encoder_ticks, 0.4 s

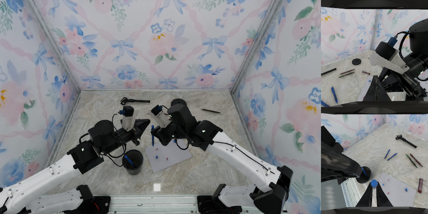R joints 47 75 75 -41 -13 5, 227 -2 282, 33 70 -63, 79 -57 -22, 9. L joints -51 57 51 -1 0 -11, 234 24 349, 63 -77 -12, -74 -64 20, 0. Camera -126 -18 888, 63 -1 -78, -1 -100 1
2586,2897,2901,1587,1899,2107,9,1471,2695,2632,2034,2047,1927,0

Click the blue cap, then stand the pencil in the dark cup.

2586,2897,2902,1587,1899,2107,0,1477,2739,2659,2010,2074,1924,0
